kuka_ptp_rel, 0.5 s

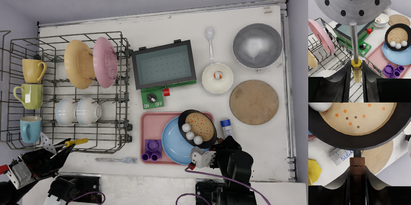R joints -6 39 26 -41 -14 -88, 210 -321 102, 59 18 -79, 81 -12 57, 19. L joints -18 34 47 -21 27 4, 215 157 331, 70 -70 -13, -71 -71 -1, 16. Camera 288 -206 876, 8 19 -98, 0 -98 -19

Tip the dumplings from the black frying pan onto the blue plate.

R: PTP_REL {A1 11.12, A2 -7.45, A3 -2.36, A4 -0.60, A5 12.02, A6 4.41}
R: GRIP(0.0)
L: GRIP(0.0)
